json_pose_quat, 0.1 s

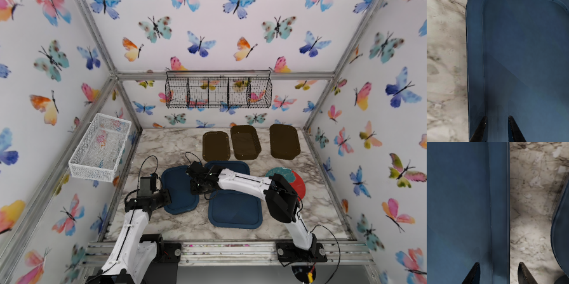R 257 147 82, 21 36 -91, 21 -92 -32, 38. L 218 285 93, 50 -16 -85, 20 -94 29, 20. Camera -122 67 906, 64 0 -77, -1 -100 0
{"right": {"position": [0.257, 0.147, 0.082], "rotation": [0.175, -0.973, -0.084, -0.123], "gripper": 0.038}, "left": {"position": [0.218, 0.285, 0.093], "rotation": [0.116, 0.953, 0.135, 0.244], "gripper": 0.020}}

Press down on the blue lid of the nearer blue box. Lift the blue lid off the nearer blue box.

{"right": {"position": [0.259, 0.143, 0.063], "rotation": [0.174, -0.973, -0.094, -0.120]}, "left": {"position": [0.222, 0.289, 0.089], "rotation": [0.108, 0.951, 0.149, 0.247]}}
